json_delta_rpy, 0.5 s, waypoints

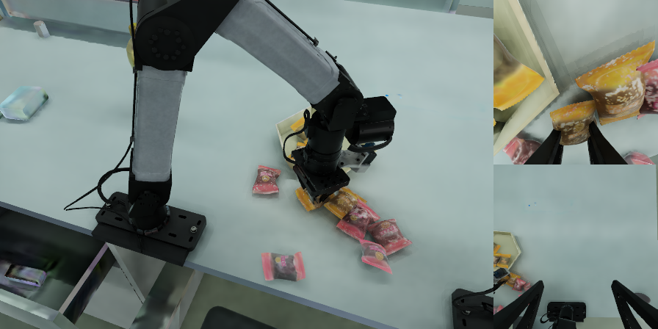R 271 -353 307, 45 1 -89, 2 -100 0, 95. L 151 35 15, 0 0 -100, -76 -65 0, 30. Camera -279 25 551, 64 22 -73, 32 -95 -1

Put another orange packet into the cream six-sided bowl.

{"right": {"position": {"x": 0.0, "y": 0.1, "z": 0.1}}, "left": {"position": {"x": 0.8, "y": 0.6, "z": 67.6}, "rotation": {"roll": 0.3, "pitch": 0.1, "yaw": -0.5}, "grip": 0.30}}
